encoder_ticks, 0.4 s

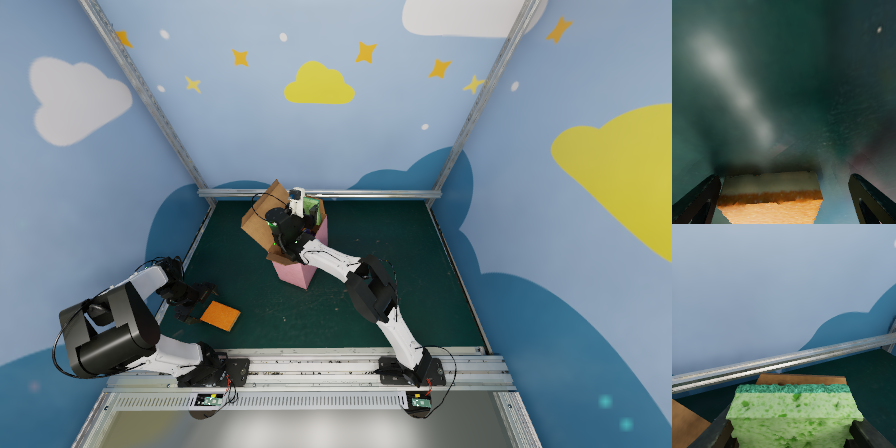R joints 51 130 109 9 71 8, 484 31 257, 93 -36 -6, -35 -93 5, 61. L joints 32 90 47 -54 9 -38, 194 396 17, -2 -20 -98, 94 -33 5, 92. Camera -52 -56 800, 63 -2 -78, -1 -100 2
2632,3530,3287,2155,2854,2143,61,2407,3077,2587,1433,2150,1619,92

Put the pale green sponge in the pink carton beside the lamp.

2635,3508,3288,2149,2850,2146,60,2408,3081,2585,1383,2154,1616,92
